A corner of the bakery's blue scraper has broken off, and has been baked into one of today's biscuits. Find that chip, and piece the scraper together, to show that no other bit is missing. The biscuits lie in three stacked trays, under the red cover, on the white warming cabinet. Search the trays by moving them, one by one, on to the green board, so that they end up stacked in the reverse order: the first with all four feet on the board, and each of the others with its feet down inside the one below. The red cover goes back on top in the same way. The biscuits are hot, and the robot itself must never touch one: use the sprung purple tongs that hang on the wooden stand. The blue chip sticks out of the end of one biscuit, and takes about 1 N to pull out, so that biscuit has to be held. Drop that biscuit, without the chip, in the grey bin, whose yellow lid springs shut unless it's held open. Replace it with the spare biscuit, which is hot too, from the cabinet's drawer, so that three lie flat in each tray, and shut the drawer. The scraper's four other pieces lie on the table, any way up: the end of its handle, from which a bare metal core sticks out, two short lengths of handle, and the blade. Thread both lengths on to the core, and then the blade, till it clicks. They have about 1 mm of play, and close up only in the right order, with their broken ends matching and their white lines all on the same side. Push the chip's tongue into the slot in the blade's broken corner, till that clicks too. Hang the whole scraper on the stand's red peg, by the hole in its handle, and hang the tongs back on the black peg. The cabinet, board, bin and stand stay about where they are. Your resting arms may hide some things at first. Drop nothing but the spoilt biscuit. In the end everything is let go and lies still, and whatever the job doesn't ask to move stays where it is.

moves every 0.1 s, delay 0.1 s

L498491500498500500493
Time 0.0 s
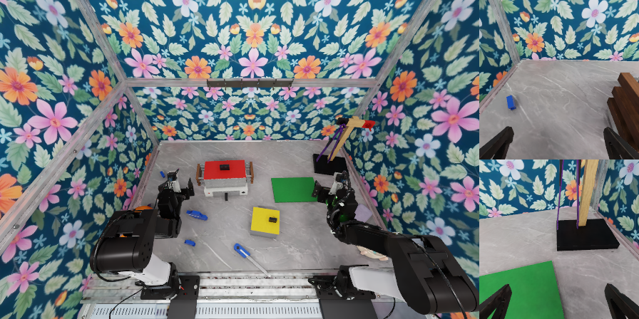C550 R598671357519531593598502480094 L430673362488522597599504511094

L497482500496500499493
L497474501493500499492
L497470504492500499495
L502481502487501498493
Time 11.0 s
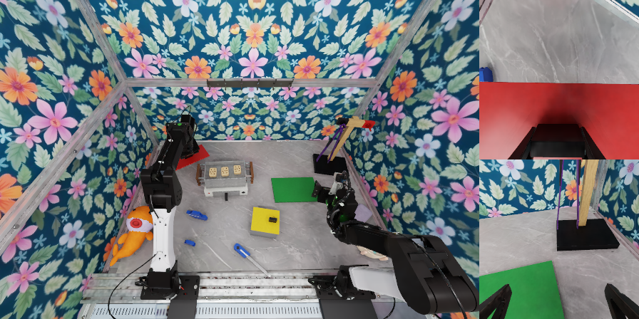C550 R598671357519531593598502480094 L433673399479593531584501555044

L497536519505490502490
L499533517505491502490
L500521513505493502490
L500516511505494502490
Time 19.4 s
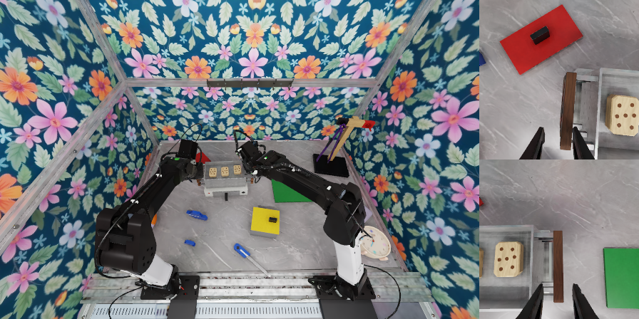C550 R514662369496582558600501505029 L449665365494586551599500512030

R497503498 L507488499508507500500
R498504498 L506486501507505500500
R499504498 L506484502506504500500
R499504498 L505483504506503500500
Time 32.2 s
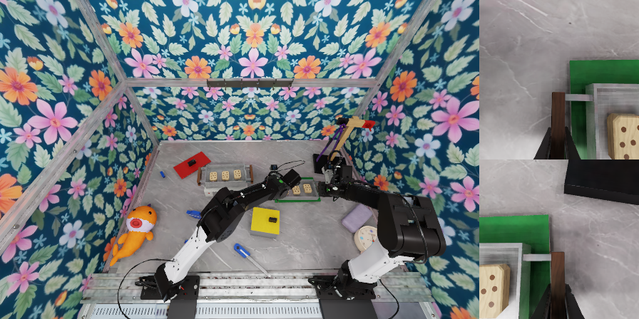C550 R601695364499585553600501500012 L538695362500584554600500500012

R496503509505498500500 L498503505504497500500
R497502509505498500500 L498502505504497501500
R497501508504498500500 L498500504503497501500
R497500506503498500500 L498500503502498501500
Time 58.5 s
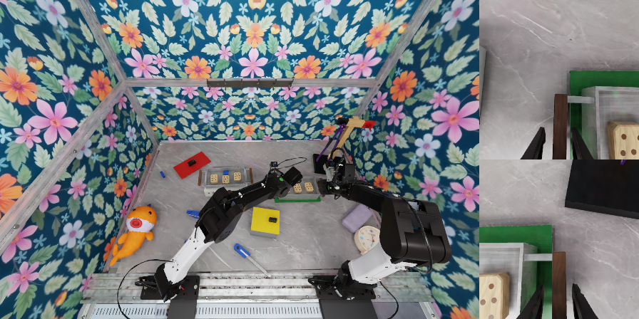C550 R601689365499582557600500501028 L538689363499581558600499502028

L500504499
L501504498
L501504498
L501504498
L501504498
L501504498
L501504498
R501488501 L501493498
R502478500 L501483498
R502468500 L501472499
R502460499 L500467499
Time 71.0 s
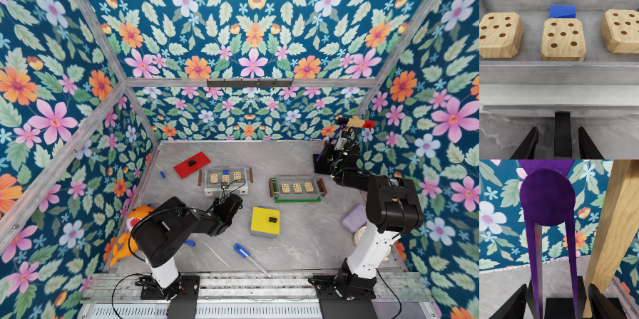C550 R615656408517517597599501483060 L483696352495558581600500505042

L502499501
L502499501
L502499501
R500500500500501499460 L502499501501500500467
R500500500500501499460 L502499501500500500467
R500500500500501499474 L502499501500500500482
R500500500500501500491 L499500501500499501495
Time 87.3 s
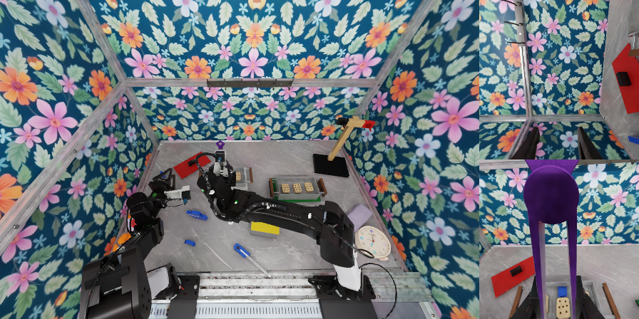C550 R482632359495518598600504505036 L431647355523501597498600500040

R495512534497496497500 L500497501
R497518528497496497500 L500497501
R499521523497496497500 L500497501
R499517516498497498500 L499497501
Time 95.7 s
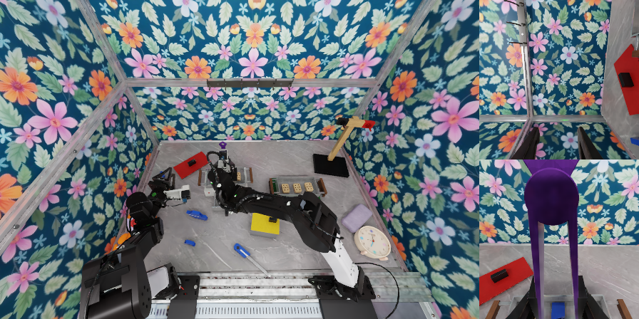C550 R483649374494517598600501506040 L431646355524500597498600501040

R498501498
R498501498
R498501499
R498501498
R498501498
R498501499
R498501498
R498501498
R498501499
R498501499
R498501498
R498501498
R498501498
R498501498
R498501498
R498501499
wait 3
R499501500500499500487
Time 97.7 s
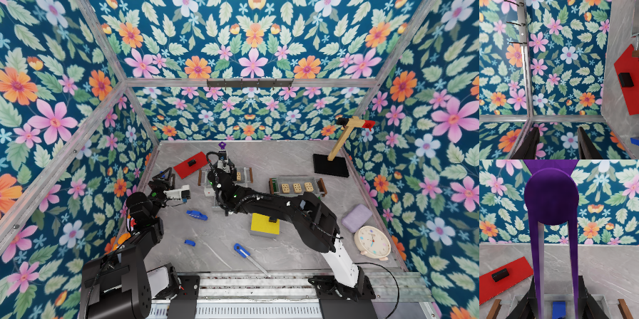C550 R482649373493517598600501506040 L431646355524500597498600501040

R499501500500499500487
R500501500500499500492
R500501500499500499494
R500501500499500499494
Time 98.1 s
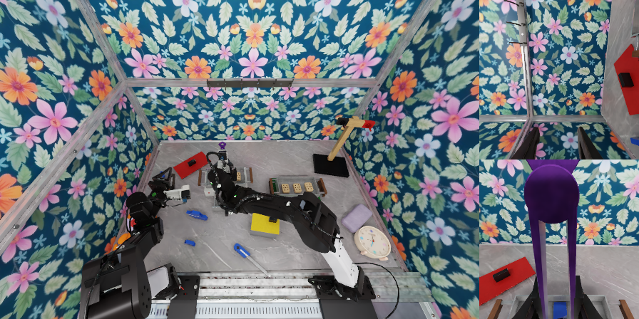C550 R482649373493516598600501507033 L431646355524500597498600501040

R501501500499500499495
R501495499498500498505
R501489498497500497500
R501481498497500496500
R502473498498500496500
R502463498499500499500
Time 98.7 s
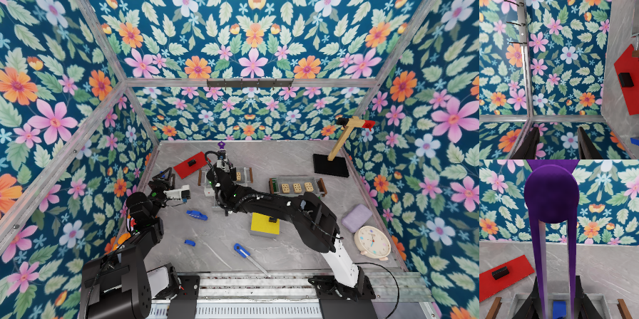C550 R482649373493519598600498507033 L431646355524500597498600501040

R503453499501500502500
R509443495503497505500
R516437492504494506500
R526437482504487506500
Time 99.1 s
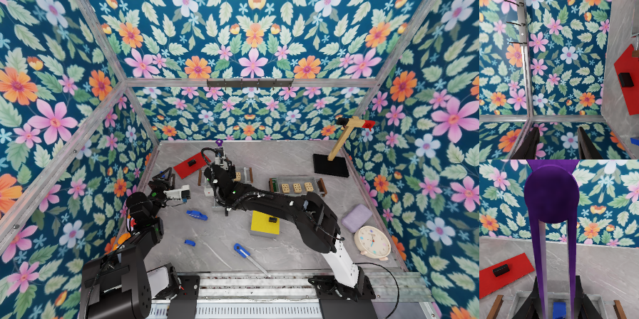C550 R481645372491521597599495510033 L431646355524500597498600501040

R532439476504483506500
R526449481504486506500
R525454482505484507500
R525460480505481507500
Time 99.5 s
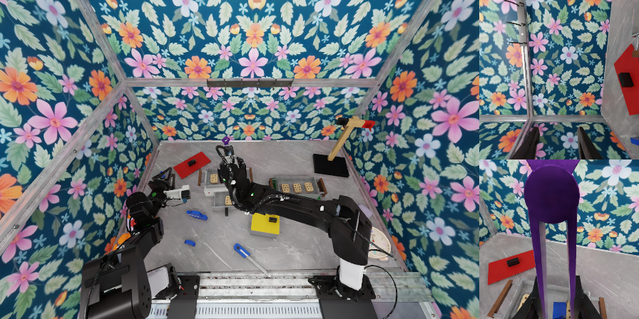C550 R488635365476521595597497525033 L431646355524500597498600501040

R523469482504484505500
R523461481505483506500 L514494495500506500500
R522456478506481508500 L527488490500512500500
R522463479505483506500 L529487489500513500500
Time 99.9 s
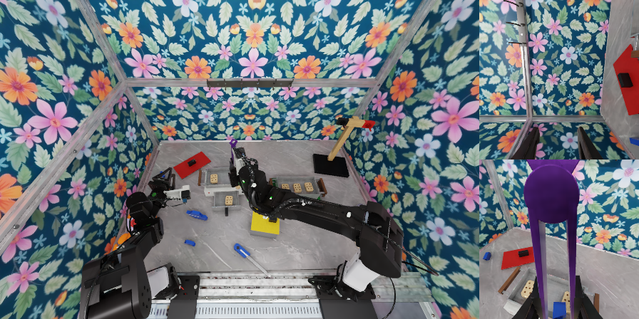C550 R495634358461523589591497541033 L432646355525500597498600500040

R524462478505482507500 L537490486500517500500
R523463475505480506500 L543498485498520500500
R521470477504482505500 L539503486498518499500
R522469475505481505500 L541505483498519499500
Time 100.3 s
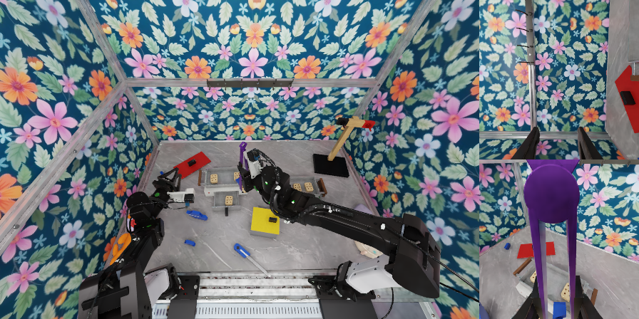C550 R502629351445522581583499556033 L441642351539499592498600502040

R523472472504480504500 L543508481498520499500
R521478474503482503500 L539509481498518499500
R522477472503481502500 L541512480498519499500
R522478470504479502500 L542512479498520499500
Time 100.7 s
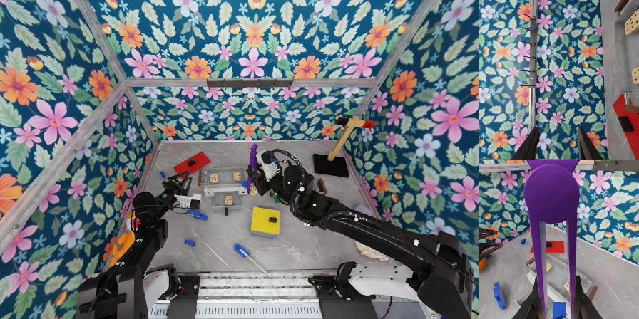C550 R509625345432519571573501569033 L453643348554499584498600502040

R521482472503481501500 L539511480499518499500
R520483471503481502500 L540512480499518499500
R518483470503480502500 L542514480499519499500
R517487472502482501500 L538512481499518499500
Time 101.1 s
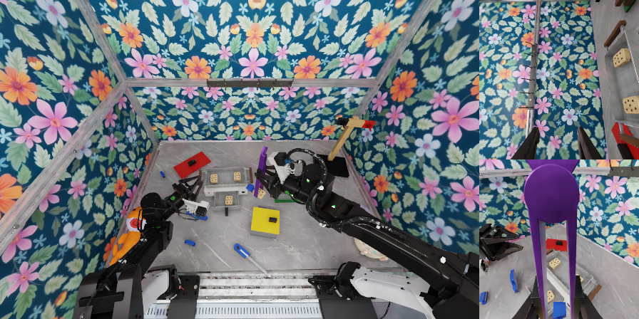C550 R516623339421518559560501580033 L464645344568500573499600502040

R512487479502487501500 L539512481499518499500
R505488484503491501500 L540511480499518499500
R503490489502495501500 L539511480499517499500
R504490492503497501500 L539512481499517499500
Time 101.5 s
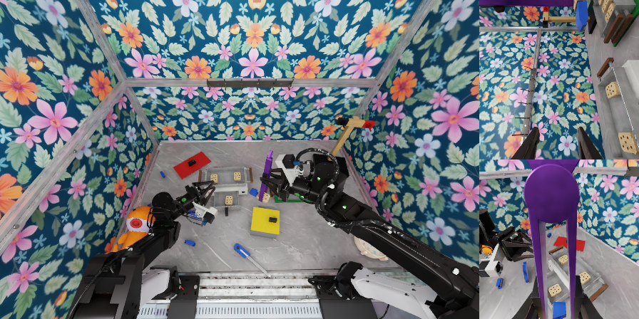C550 R519622335415519550551502586033 L477649339580501560499600500040

R504489494503499502500 L539510482500517499500
R505488495503500502500 L539510482500517499500
R505488496503500502500 L527503487502512499500
R505487496503500502500 L523497491503509498500
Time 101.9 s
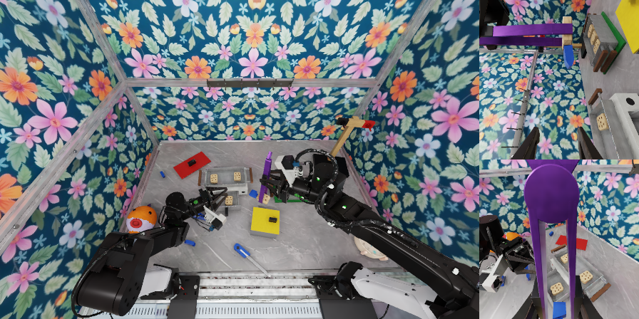C550 R518622334415519548549502587033 L488654335589503545499600497040

R505487496503500502500 L521496493503508498500
R505487496503500502500 L523498493502508499500
R505487496503500502500 L519499495501506499500
R505486496504500502500 L516499496501505499500
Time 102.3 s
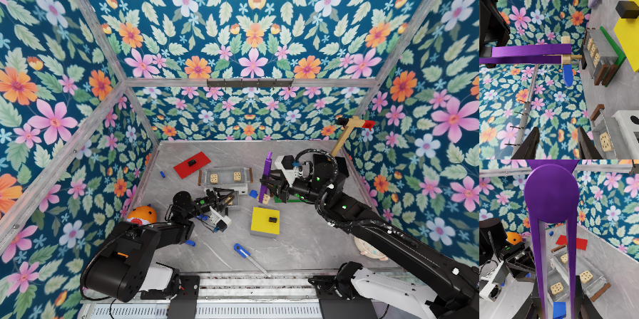C550 R518622334415520548549502587033 L495654333593501538499600499040

R505487497503500502500 L513500497501504499500
R504490498503500502500 L512501497501503499500
R502494499 L511500497501503499500
R502494499 L511500497501503499500
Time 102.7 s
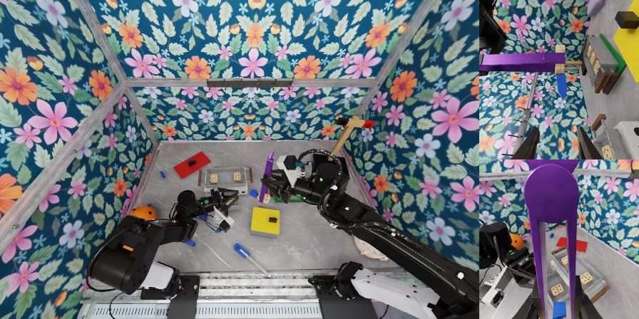C550 R519621333414518548549501587033 L499655333594501534499600499040

R502494500 L510499497
R502494500 L508499497
R502494500 L505499498
R502494500 L503499499
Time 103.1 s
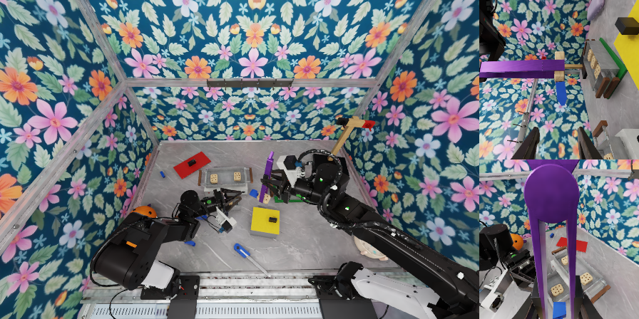C550 R519621333414518548549501587033 L501655332595500532500600500040

R502494500 L502499499
R502494500 L502499499
R502494500 L502499499
R502494500 L502499499
R502495500 L502499499
R501496500 L502499499
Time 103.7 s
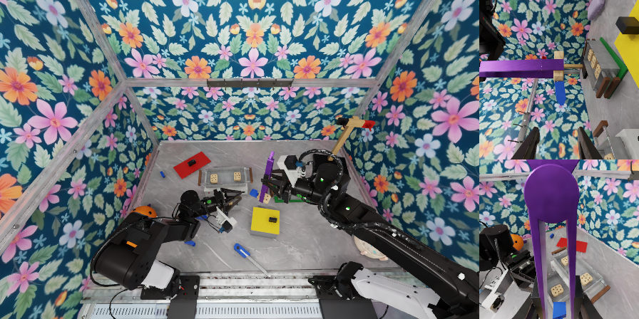C550 R519620333414517548549501587033 L501655332595500532500600500040

R500498500 L502500499
L502500499
L502500499
L502500498
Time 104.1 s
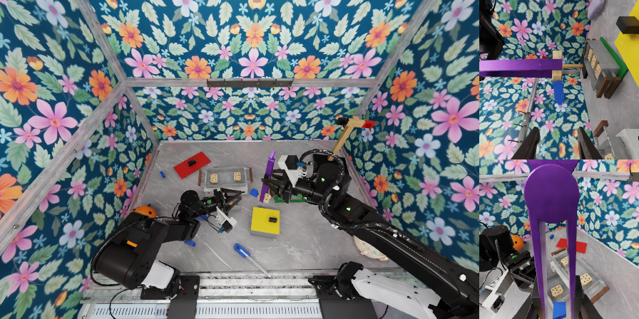C550 R520619333414517548549501587033 L501655332595500532500600500040

L502499498
L502500499
hold
hold
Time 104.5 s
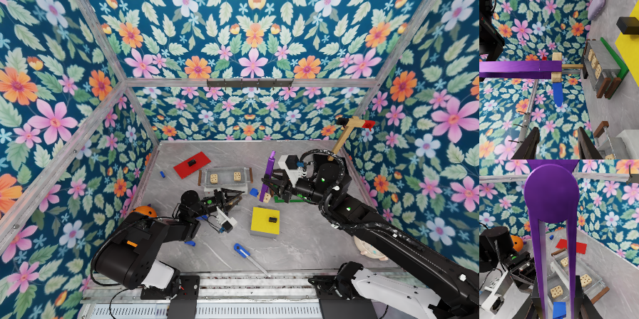C550 R519619333414516548549500587033 L501655332595500532500600501040

hold
L506499506499498500500
L511498513498495501500
L517498513498495502500
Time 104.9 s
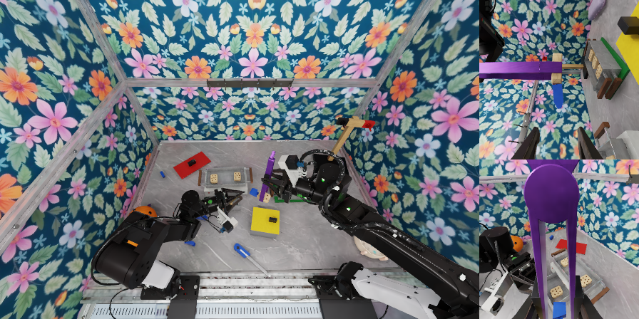C550 R519619333414516548549500587033 L503654333595500532500600501040

L519502511497496502500
L513507507496497503500
L511509505497498503500
L510507504498498502500
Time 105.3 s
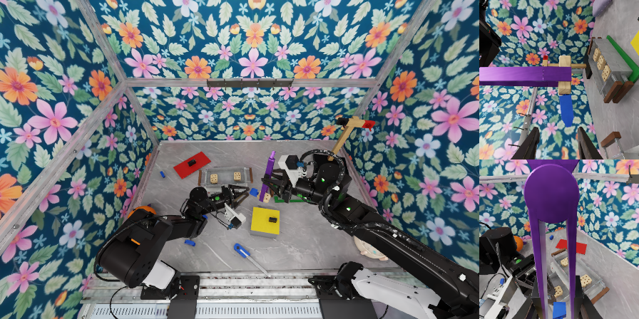C550 R519619333414516548549500587033 L508652335594500534500600501040

L510506503
L509505504
L507504504
L508503504
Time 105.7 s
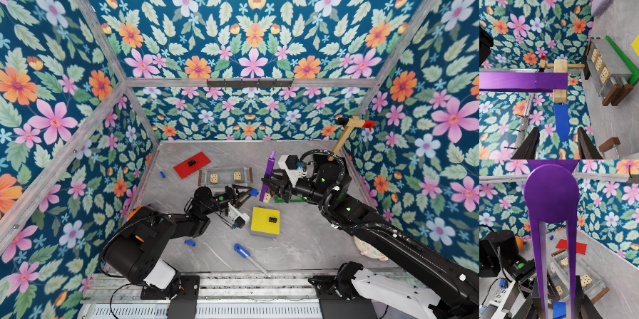C550 R519619333414516548549500587033 L512654336594501535499600500040

L506503503
L505503500499500501500
L504503498499501501500
L503503498
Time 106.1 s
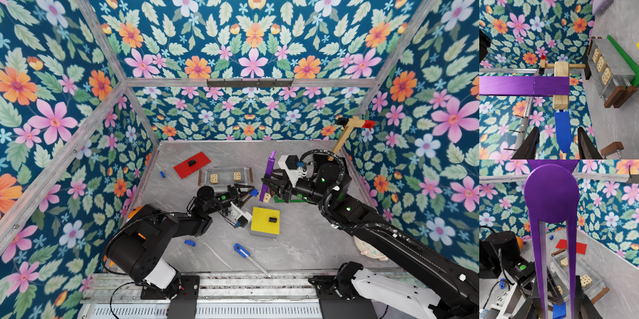C550 R519619333414516548549500587033 L514653336594501535499600500040

L502504499
L501504500
L501504500
L501503499
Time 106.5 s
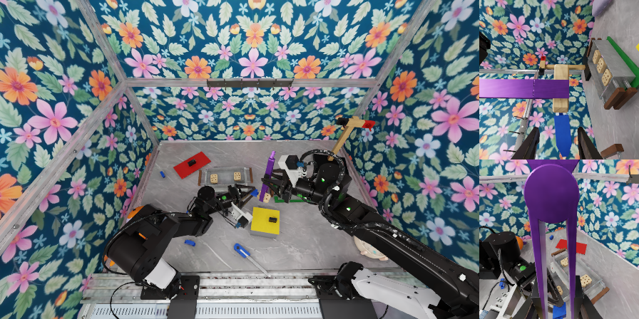C550 R519619333414516548549500587033 L514654336594501534499600500040

L501503499
L501503499
L501503500
L501503500
L501503500
L500503499
L500504499
L500503499
L500503499
L500503499
L500503499
L500503499
L500503499
L500502499
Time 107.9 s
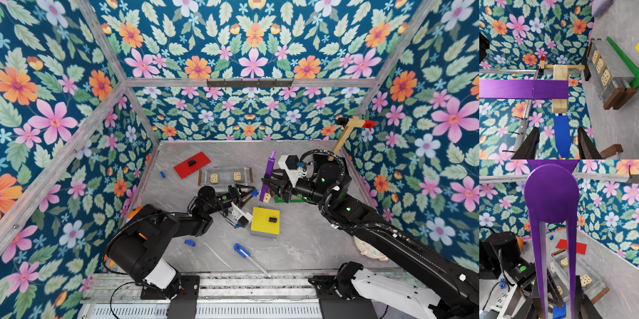C550 R519619333414516548549500587033 L514654336594501534499600499040

hold
hold
hold
hold
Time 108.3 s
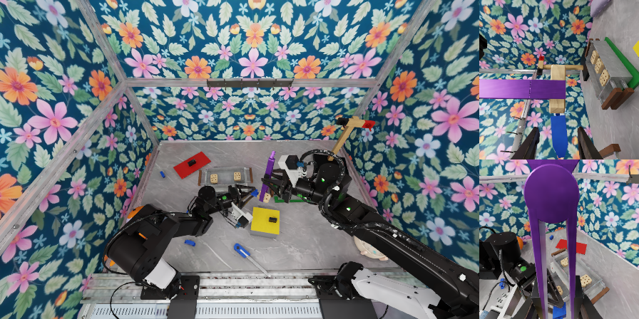C550 R519619333414516548549500587033 L514654336594502534499600498040

hold
L500500500501500500460
L500499500501500500460
L500499500501500500482
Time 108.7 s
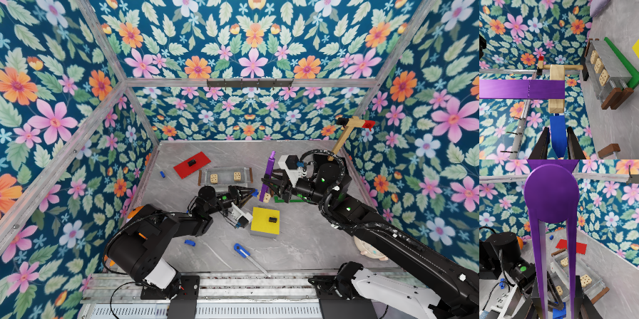C550 R519619333414516548549500587033 L514654336594502534498600498016

L500500500500500500489
L500499500500500500489
L500499500500500500489
L493499504
L487499508
L482499510
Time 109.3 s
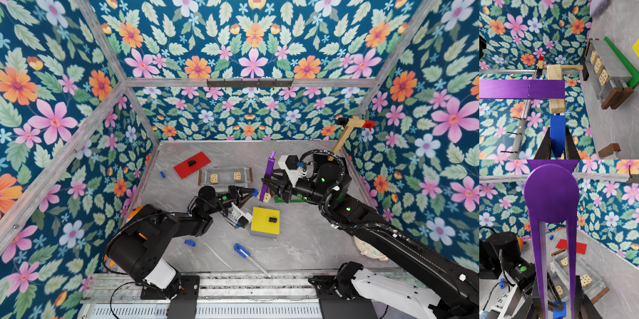C550 R519619333414516548549500587033 L514654336594502534498600499012

L477499513
L470498514498497499490
L467497512495497498490
L461497510491495496490
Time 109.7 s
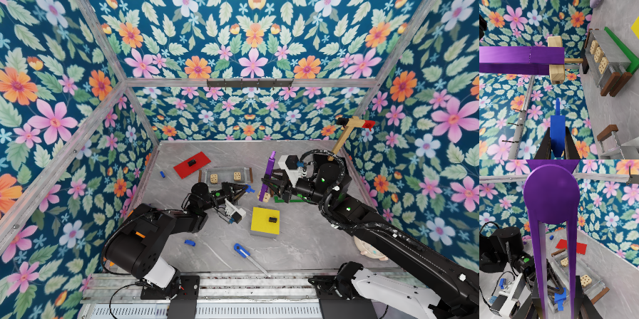C550 R519619333414516548549500587033 L506655341593502537498600498012

L457496507488493494490
L464497502488494494490
L464498501486493493490
L462499502483491492490
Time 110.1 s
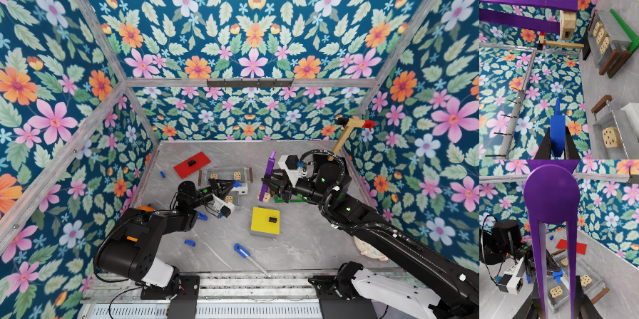C550 R519619333414516548549500587033 L494653346589502546503599490012

L469500501485493493490
L469502501484492492490
L467504502482490492490
L460507504479487491490
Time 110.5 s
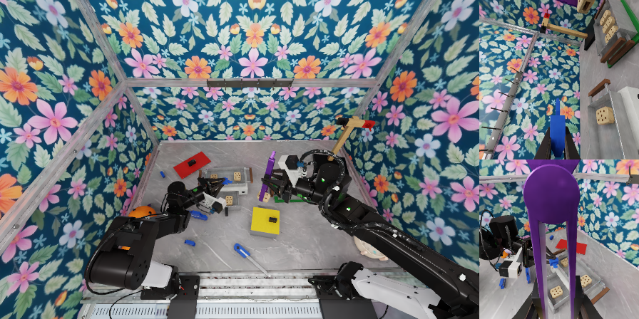C550 R519619333414516548549500587033 L483653348584503555511597478012

L459506505479486490490
L462509505478486489490
L463513505477485489490
L465514505477484489490
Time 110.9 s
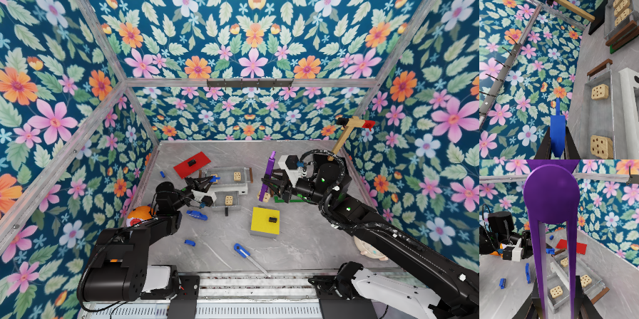C550 R519619333414516548549500587033 L471653351575507566523591465012

L465514506477484489490
L466516506477483489490
L466516507477483488490
L468514508478483489490
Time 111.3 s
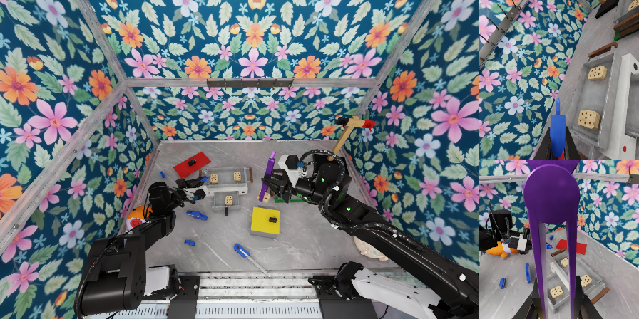C550 R519619333414516548549500587033 L461657353564515575538579451012

L468512510480482489490
L470511510481482489490
L470512509481482489490
L471513509481482490490
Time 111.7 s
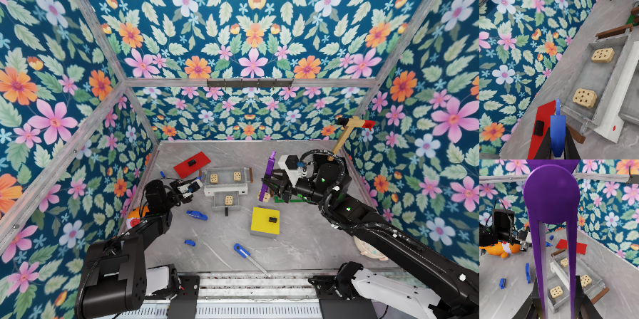C550 R519619333414516548549500587033 L452662356553526580553564444012

L472514510481481490490
L474517510480481490490
L475521509479481489490
L476525509479481489490
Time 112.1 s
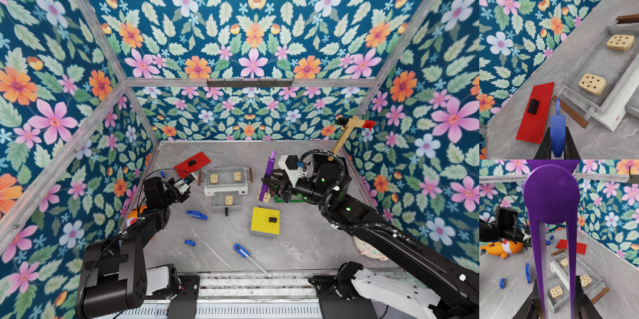C550 R519619333414516548549500587033 L446666359543537583567549444012

L478526508479481489490
L480526508480481490490
L481526508480481490490
L484527508480481490490
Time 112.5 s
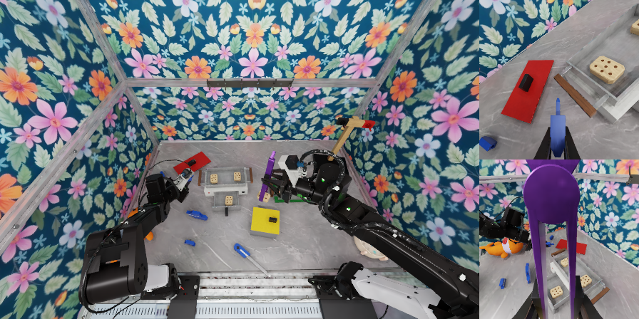C550 R519619333414516548549500587033 L440674361532551580580531448012

L485529507480480490490
L489532507481481490490
L491534506481481490490
L493534506484483492490
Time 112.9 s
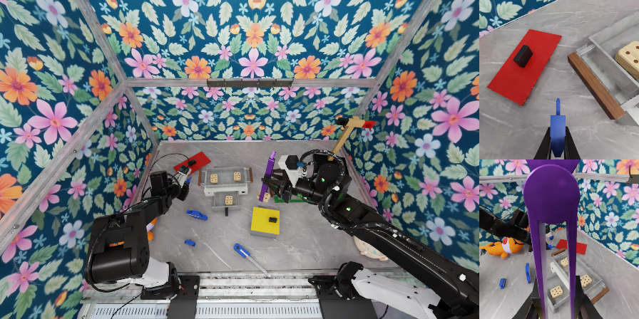C550 R519619333414516548549500587033 L437684363524564573590514459012

L495530505487485493490
L496524504490488495490
L496514504494491496490
L497510504497494497490
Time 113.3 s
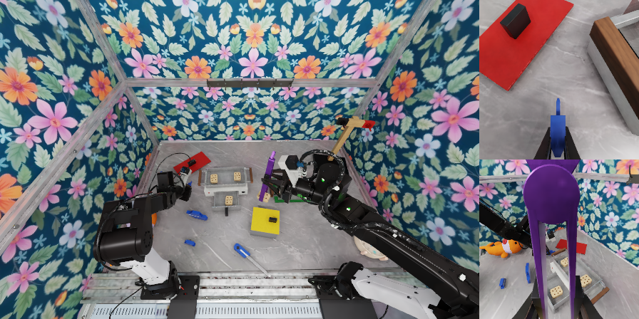C550 R519619333414516548549500587033 L436694364519573565595503469012

L498509504499496498490
L499510504499497498490
L499508505
L499506506
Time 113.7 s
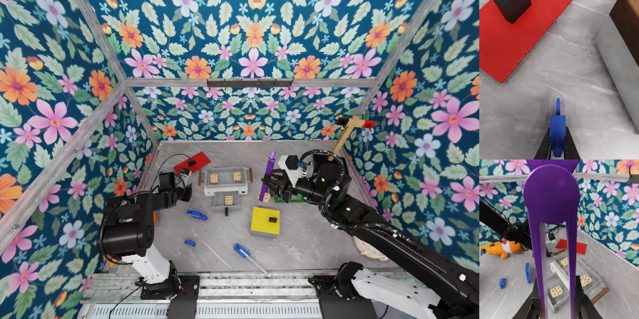C550 R519619333414516548549500587033 L436698363518576563596500473012

L499505507503498500490
L499506506503499500490
L499505505
L499505502
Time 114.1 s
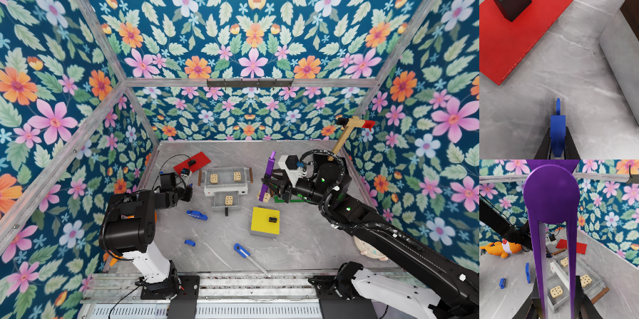C550 R519619333414516548549500587033 L435699365517575564596500473012

L499505500
L499505499
L499505499
L499505499
L499505499
L500505498
L500505498
